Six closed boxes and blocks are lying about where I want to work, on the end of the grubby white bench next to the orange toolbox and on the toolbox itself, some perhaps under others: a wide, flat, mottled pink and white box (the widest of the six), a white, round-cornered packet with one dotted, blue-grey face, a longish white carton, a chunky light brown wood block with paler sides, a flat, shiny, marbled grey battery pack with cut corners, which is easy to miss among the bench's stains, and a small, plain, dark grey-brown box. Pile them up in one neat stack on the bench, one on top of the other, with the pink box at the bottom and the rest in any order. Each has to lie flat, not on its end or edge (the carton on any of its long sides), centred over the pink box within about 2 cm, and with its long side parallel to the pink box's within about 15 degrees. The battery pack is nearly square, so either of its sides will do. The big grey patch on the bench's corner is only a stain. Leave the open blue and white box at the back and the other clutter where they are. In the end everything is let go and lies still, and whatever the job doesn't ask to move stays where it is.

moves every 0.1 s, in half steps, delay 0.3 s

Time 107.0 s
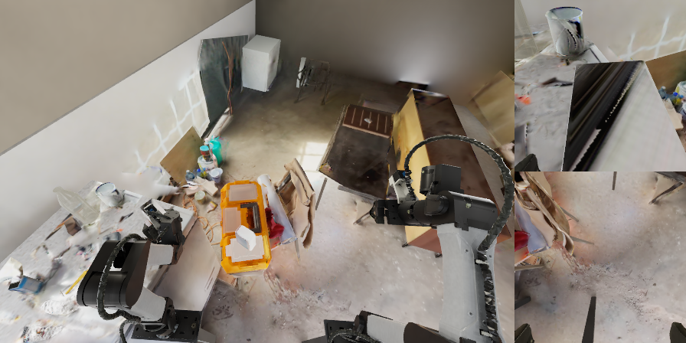C548 R597637332504588547600498495093 L396689357430531565567496574086

L563436483492524504500
L585480482464534508500
L595500484452538510500
L601514481443544513500
L603524477437548513500
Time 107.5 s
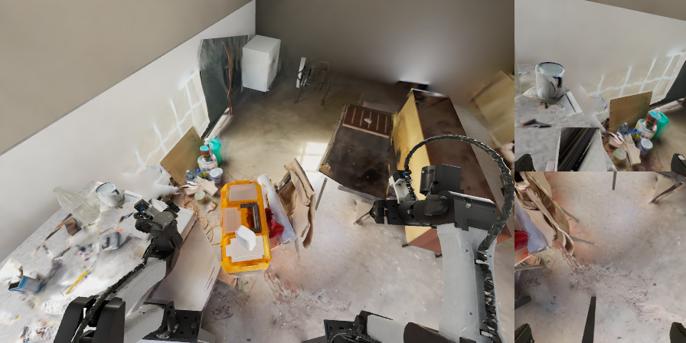C548 R597637332504588547600498495093 L405664355438513577574479564092

L603528473431552513500
L605528469426556511500
L607528465424558511500
L608532461420560510500
L610536455418560510500
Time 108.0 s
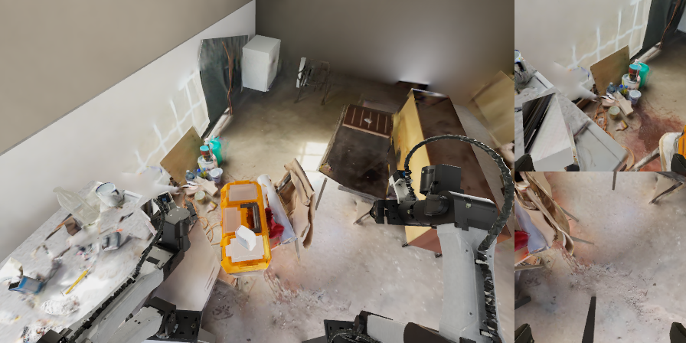C548 R597637332504588547600498495093 L426663353461535585591501542092

L608534449416560508500
L610530445416560506500
L609526441416558504500
L615524437416558504500
L619522433414556504500
